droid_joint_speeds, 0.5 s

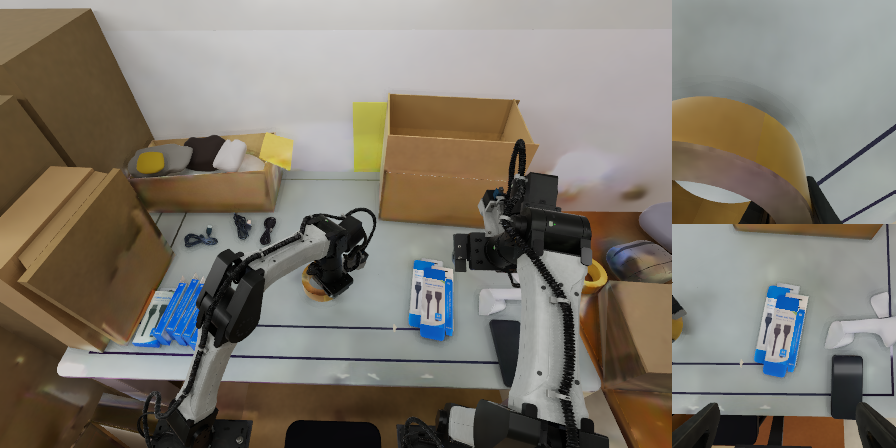R joints -13 76 97 -83 -7 -11, 273 -307 304, 48 2 -87, 0 -100 -2, 94. L joints -39 126 107 -69 0 10, 335 -9 58, 1 -2 -100, -76 -65 0, 23. Camera -128 -42 850, 66 3 -75, 3 -100 -1

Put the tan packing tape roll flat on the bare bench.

[0.00, 0.00, 0.00, 0.00, 0.00, 0.00, 0.00, -0.01, 0.26, 0.24, 0.01, 0.00, 0.07, 1.00]
